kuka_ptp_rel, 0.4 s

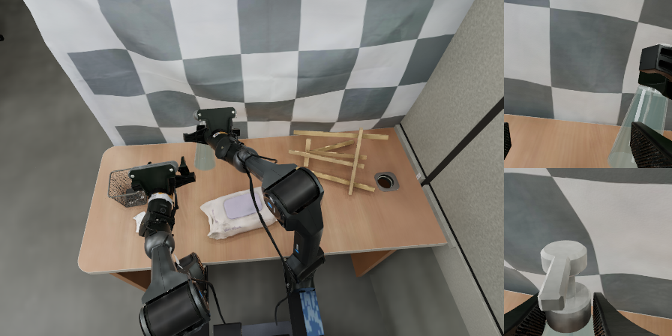R joints 33 100 -60 55 -6 -31, 420 97 178, 78 39 -49, 28 -92 -29, 33. L joints 22 54 -14 51 -27 -44, 285 202 193, 96 5 -28, 7 -100 7, 88. Camera -186 -31 913, 52 -1 -85, -6 -100 -3

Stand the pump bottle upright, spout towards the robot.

R: PTP_REL {A1 6.18, A2 1.27, A3 7.69, A4 4.05, A5 -23.19, A6 -0.47}
R: GRIP(0.0)
L: PTP_REL {A1 -4.53, A2 1.03, A3 -8.37, A4 -12.00, A5 22.50, A6 15.36}
L: GRIP(87.9)
